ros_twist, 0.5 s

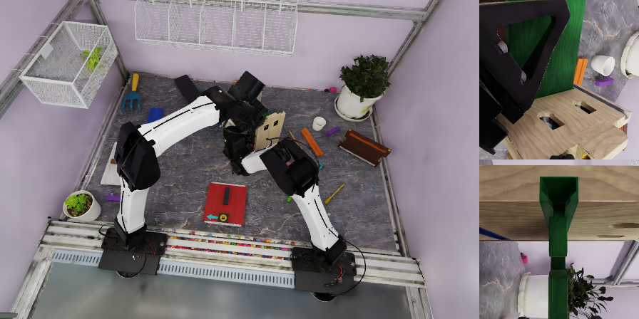R 474 -44 124, 93 -38 0, 0 1 100, 36. L 388 -66 206, 41 -48 -78, 52 -58 63, 0. Camera -160 -30 888, 50 3 -87, 10 -100 2

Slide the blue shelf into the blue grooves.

right_twist: {linear: {x: 0.001, y: 0.000, z: -0.001}, angular: {x: 0.00, y: 0.00, z: 0.00}}
right_gripper: {position: 0.036}
left_twist: {linear: {x: 0.000, y: 0.000, z: 0.000}, angular: {x: 0.00, y: 0.00, z: 0.00}}
left_gripper: {position: 0.000}
